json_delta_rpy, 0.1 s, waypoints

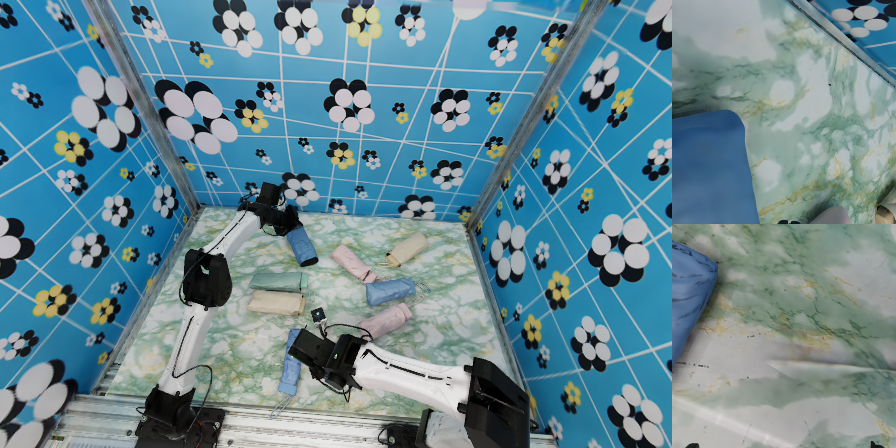R 168 -51 99, 44 10 -89, 40 -91 10, 72. L 607 97 95, 45 -53 -72, 27 -69 67, 0. Camera -75 -69 874, 67 3 -74, 7 -100 2

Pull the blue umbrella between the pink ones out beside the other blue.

{"right": {"position": {"x": 10.1, "y": -7.2, "z": -0.2}, "rotation": {"roll": -0.2, "pitch": 1.9, "yaw": 10.6}, "grip": 0.79}, "left": {"position": {"x": -0.1, "y": -0.6, "z": -3.6}, "rotation": {"roll": 0.1, "pitch": 0.4, "yaw": -0.2}}}
